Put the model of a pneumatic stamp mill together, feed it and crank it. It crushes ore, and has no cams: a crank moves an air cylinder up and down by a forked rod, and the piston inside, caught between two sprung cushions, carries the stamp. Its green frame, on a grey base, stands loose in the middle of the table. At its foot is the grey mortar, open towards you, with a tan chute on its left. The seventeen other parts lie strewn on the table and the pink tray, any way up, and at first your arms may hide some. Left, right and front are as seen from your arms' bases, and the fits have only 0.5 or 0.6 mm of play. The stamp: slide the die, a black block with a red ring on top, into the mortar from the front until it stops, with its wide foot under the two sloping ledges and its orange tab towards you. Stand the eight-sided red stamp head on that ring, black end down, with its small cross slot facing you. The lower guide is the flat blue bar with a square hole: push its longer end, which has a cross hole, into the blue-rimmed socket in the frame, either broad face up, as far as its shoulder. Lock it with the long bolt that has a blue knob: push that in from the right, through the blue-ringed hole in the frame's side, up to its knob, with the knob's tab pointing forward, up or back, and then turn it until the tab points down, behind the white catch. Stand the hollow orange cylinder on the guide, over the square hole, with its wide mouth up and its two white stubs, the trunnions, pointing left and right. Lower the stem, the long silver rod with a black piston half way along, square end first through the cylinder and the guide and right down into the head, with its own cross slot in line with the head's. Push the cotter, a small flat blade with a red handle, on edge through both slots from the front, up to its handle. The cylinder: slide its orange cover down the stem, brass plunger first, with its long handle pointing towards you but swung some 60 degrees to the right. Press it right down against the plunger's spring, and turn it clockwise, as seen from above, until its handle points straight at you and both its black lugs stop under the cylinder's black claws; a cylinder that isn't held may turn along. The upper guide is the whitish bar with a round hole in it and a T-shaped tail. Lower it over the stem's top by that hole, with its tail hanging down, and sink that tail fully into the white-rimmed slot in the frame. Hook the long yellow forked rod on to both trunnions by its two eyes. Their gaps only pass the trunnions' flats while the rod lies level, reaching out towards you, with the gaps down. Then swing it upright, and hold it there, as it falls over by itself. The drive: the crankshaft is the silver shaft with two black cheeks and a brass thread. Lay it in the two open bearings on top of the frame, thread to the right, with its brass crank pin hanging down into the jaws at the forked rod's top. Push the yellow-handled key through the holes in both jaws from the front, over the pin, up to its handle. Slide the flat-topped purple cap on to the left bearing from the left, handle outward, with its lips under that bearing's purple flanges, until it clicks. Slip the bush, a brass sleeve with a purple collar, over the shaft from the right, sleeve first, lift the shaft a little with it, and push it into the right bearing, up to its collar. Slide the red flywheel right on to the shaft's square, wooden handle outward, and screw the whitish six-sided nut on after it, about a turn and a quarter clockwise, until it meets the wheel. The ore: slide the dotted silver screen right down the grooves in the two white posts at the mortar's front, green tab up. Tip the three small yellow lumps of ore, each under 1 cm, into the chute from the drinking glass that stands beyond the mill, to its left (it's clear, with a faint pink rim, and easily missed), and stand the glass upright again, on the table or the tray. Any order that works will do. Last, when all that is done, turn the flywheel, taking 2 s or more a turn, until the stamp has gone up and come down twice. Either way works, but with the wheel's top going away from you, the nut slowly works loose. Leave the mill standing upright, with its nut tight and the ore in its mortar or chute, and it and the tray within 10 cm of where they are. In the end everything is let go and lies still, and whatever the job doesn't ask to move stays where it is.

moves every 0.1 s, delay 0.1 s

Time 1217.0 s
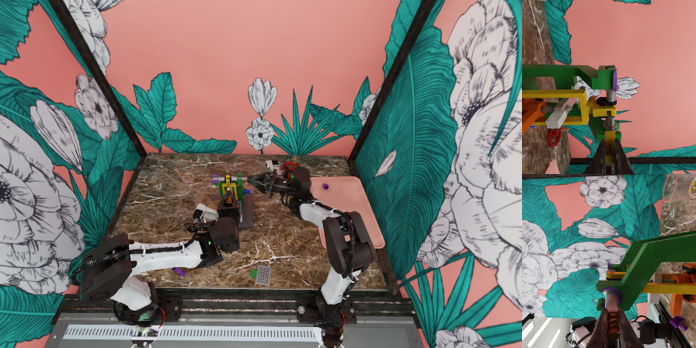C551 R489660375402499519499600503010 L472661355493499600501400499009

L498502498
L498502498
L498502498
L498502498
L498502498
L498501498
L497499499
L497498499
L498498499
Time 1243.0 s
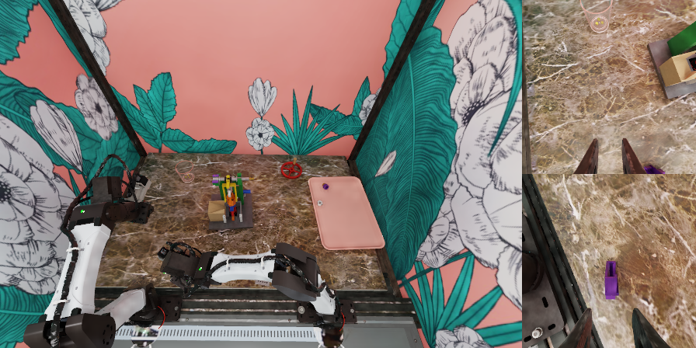C551 R429710303448581527541496591036 L407672348511585552598499480023

R499505500
R499505501
R499505501
R499505501
R496508502
R493512503
R490517504500501497500
R487517505
R488511504
R490508504
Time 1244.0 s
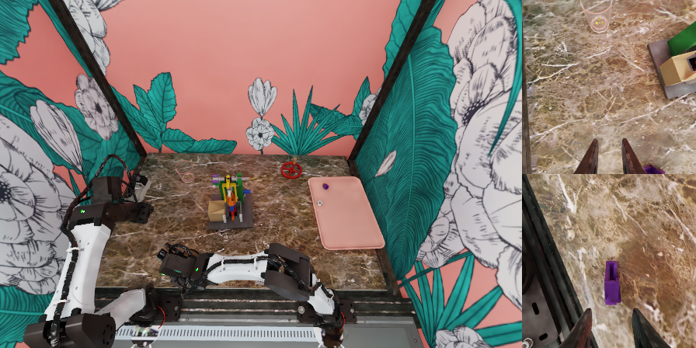C551 R427716303451583527541495591036 L407672348511585552598499480023

R490506504
R489506505
R488507506
R490505505
R490505505
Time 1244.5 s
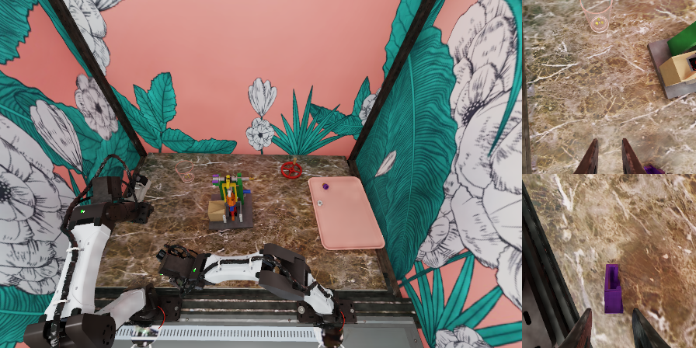C551 R426719304452583527541494591036 L407672348511585552598499480023

R489505504
R489504504
R491503504
R493501503
R493500503
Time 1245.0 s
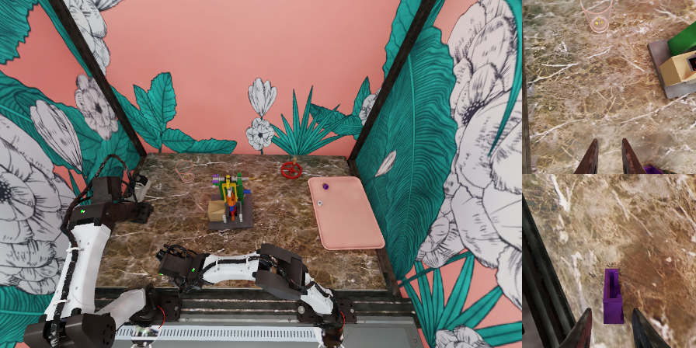C551 R425721305452583527542494591036 L407672348511585552598499480023

R493500502
R493500502
R493500502
R493500502
R493500502
R495500502
R498501501
hold
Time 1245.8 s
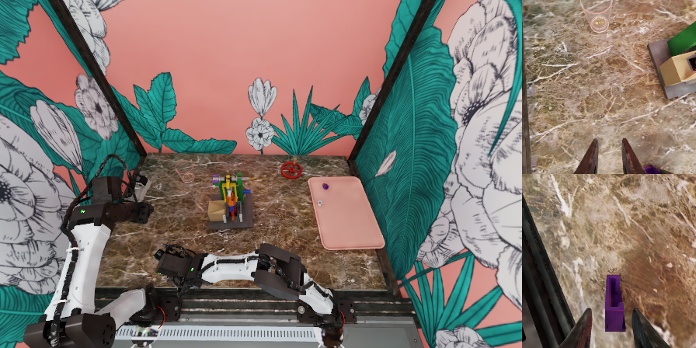C551 R423720305451583527542494591036 L407672348511585552598499480023

hold
R500501501501500500463
R500501501501500500463
R500501501500500500484
R500501501500500500484
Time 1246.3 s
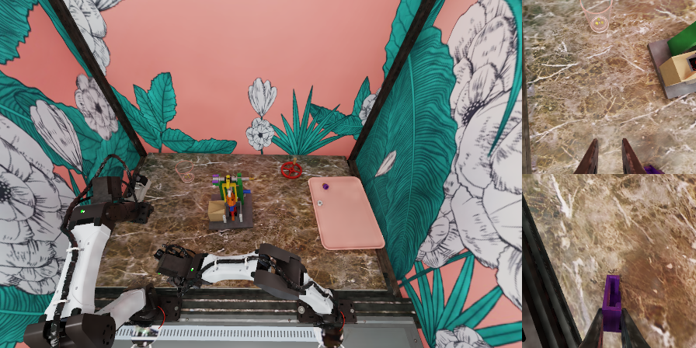C551 R423720305451582528541494591016 L407672348511585552598499480023

R500501501500500500484
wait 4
R500495500
R500488500
R501480500
R501473499
R503475499
R505477499
R506482498
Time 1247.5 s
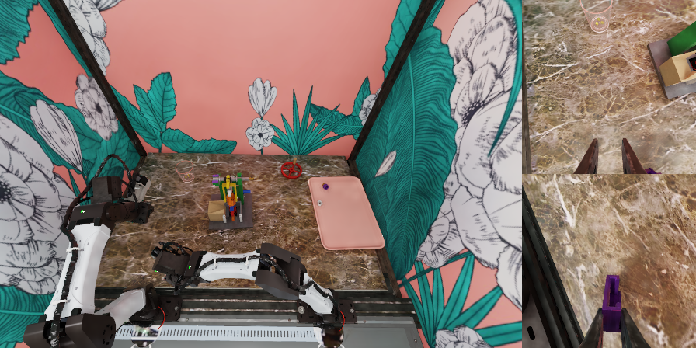C551 R422716306450582528541494591017 L407672348511585552598499480023

R506483498
R504483499
R502482499
R502481499
R502481499
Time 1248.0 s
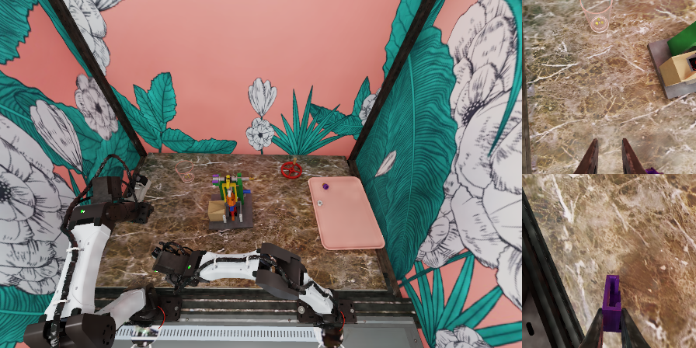C551 R423717305452583527541494591017 L407672348511585552598499480023

R502482499
R502481499
R502481499
R502481499
R502481499
R502481499
R501482499
R500484499
R499490500
R500497500
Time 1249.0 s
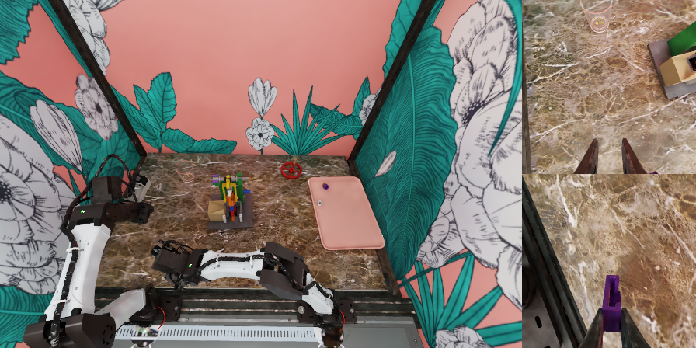C551 R423713305451583528541494591016 L407672348511585552598499480023

hold
hold
R501501501500502502490 L500500500500500500509
R502502503499504504490 L500500500500500500509
R505499508499509510490 L500500500500500500505
R508497513498513514490
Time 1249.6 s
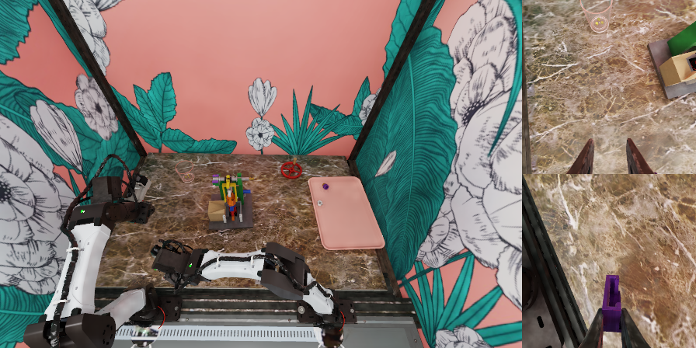C551 R423712306450582528542495591016 L407672348511585552598499480032

R509494517497516519490
R506489520497518523490
R504487520497519525490
R503485520496519526490
R502484520496519527490 L504500501500500497500
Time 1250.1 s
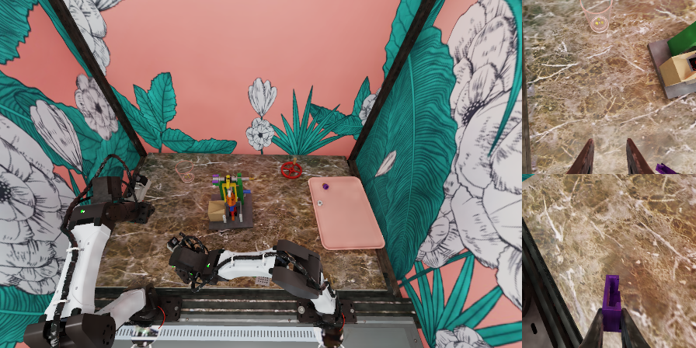C551 R429710311441573534557508582016 L407672348511585552598499480032

R503484520496520527490 L507500501499500493500
R504483521496520528490 L513501501497500487500
R505482520496520528490 L517501501496500482500
R506482520496520528490 L522501500494500477500
R507480521496520528490 L525501499493500474500
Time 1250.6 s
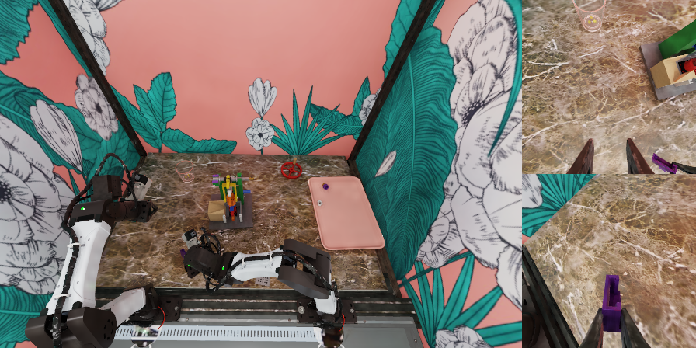C551 R432706318432559544568529567016 L409672349520584550597488481032

R507481521496520528490 L528503498492500472500
R509482521496520527490 L530506497491500471500
R510486521496520526490 L531505497491500470500
R511491520496519525490 L531506497490500470500
R512492520496520525490 L530506496490500469500
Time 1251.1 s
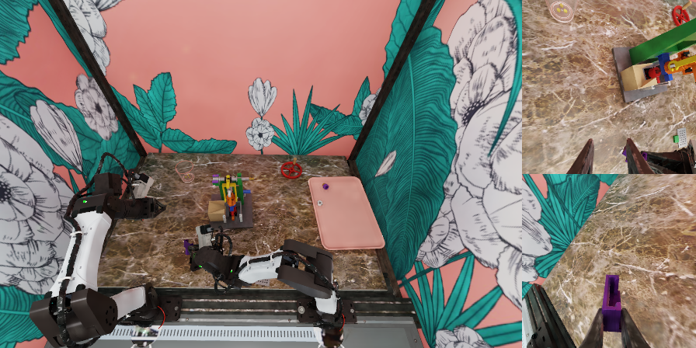C551 R435701325429543556570551550016 L415673350544578543589458484032

R513494520496520525490 L530507497490500469500
R514496520495520524490 L530505497491500469500
R515501520495519523490 L530504498492500470500
R516503520494519522490 L530503498492501470500
R517504520495520522490 L530502498492501469500
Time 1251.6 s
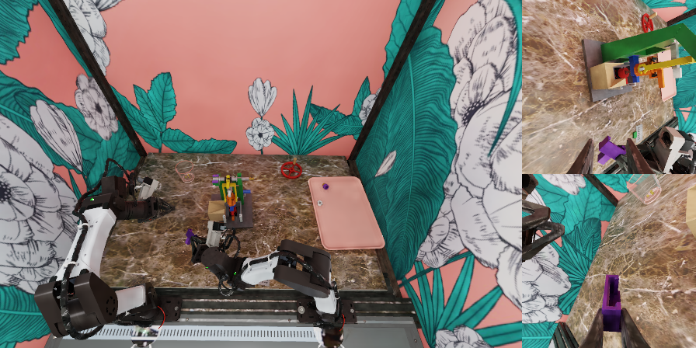C551 R439694332432526569561572533016 L422676351567564537571430492032

R517502519495520523490 L529502498492501470500
R517500519495520524490 L528501498492501470500
R517499519495520524490 L527497498493501472500
R517497519495520525490 L526495498495501474500
R517496519495520525490 L523494499496501477500
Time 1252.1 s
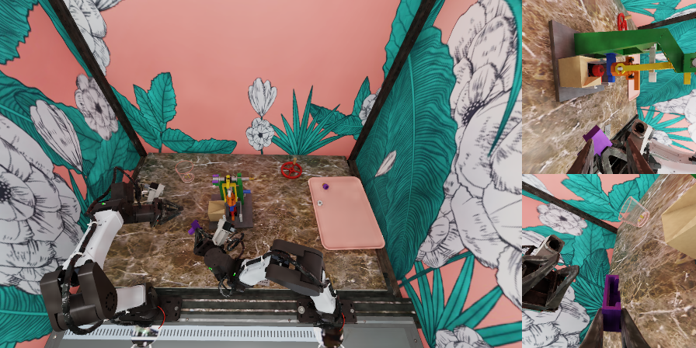C551 R444690339443513581545588517016 L429678352584544533546411501032

R517495520495519526490 L521494499497502480500
R518496519495519525490 L520494501499501486500
R519500519494519524490 L521496503500501491500
R519503518494519523490 L522499504500501493500
R519505517494519522490 L521500505500501495500
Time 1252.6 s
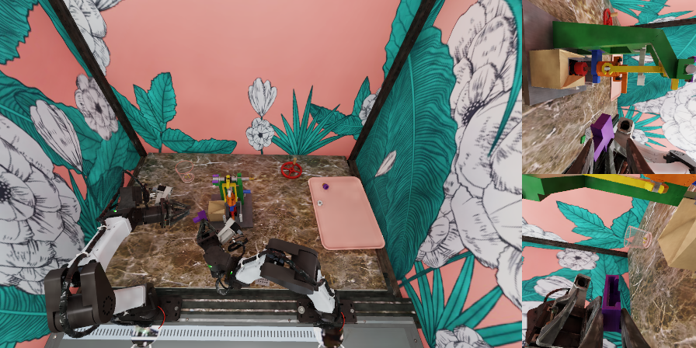C551 R450685345458504591522597506016 L434680353589532532532405506032

R518507515494518520490 L516501504500500496500
R517509513495516517490 L512501504
R514511510495513513490 L507502503
R512514509496511510490 L505503501
R510515508496510509490 L503504499
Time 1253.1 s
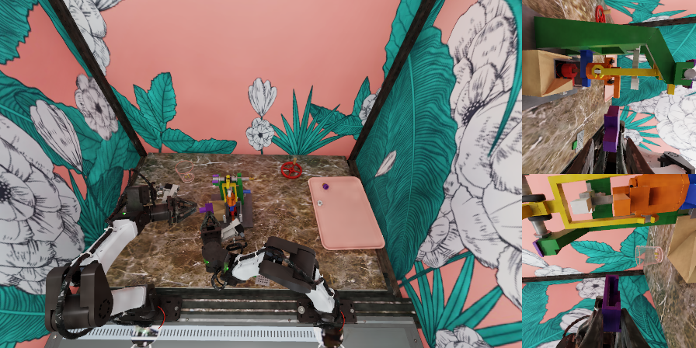C551 R457680351476500597494600498016 L440679355591527531527404505032

R508517508496509506490 L503505497
R507519507496508505490 L502506496
R506520506496508503490 L503506495
R505522505496506501490 L503506495
R503522504496505500490 L502506495
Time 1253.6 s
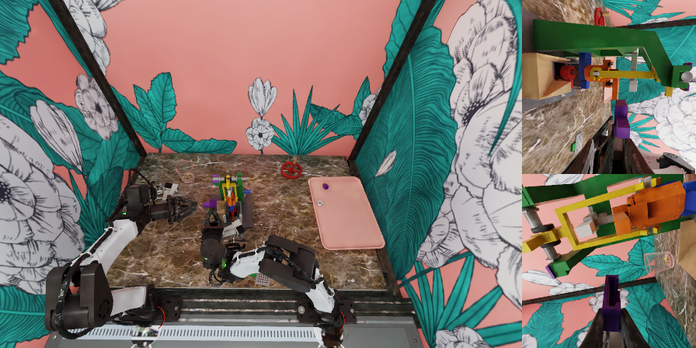C551 R460679354486500599479598497016 L440678356591527532527404505032

R502523503497504497490 L502506495
R501522502497503496490 L502506495
R501522501498502495490 L502506495
R500523501498501495490 L503506495
R500523501498501494490 L502505496
